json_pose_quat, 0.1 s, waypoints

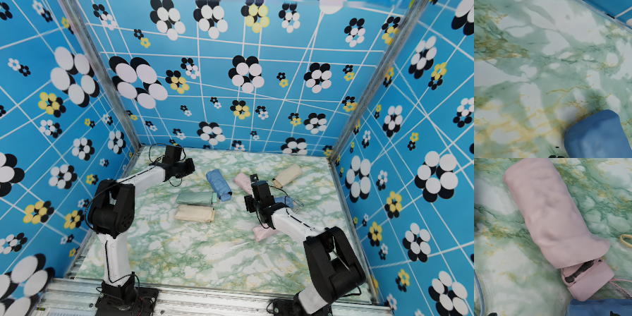R 394 -133 95, 69 16 -71, 30 -95 8, 67. L 535 181 96, 64 -29 -71, 15 -86 48, 0. Camera -75 -69 874, 67 3 -74, 7 -100 2
{"right": {"position": [0.394, -0.133, 0.095], "rotation": [0.020, -0.910, -0.159, -0.381], "gripper": 0.067}, "left": {"position": [0.535, 0.181, 0.096], "rotation": [0.212, 0.912, 0.154, 0.314], "gripper": 0.000}}

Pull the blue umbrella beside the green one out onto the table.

{"right": {"position": [0.391, -0.093, 0.085], "rotation": [0.044, -0.925, -0.211, -0.313]}, "left": {"position": [0.557, 0.152, 0.096], "rotation": [0.269, 0.915, 0.182, 0.241]}}
